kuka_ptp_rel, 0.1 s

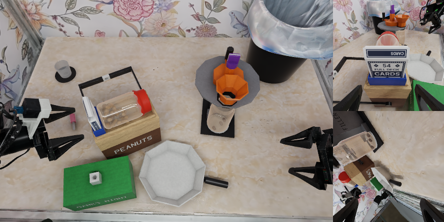R joints -35 85 52 -75 -49 4, 217 -302 121, 28 73 -62, -61 -37 -70, 92. L joints 24 74 49 -54 74 79, 260 243 205, 45 -85 -26, -89 -46 -3, 80. Camera 3 -1 710, 51 3 -86, 3 -100 -2

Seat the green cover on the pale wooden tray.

R: GRIP(93.1)
L: PTP_REL {A1 -0.32, A2 -0.54, A3 -0.48, A4 -2.31, A5 -3.52, A6 3.01}
L: GRIP(72.4)
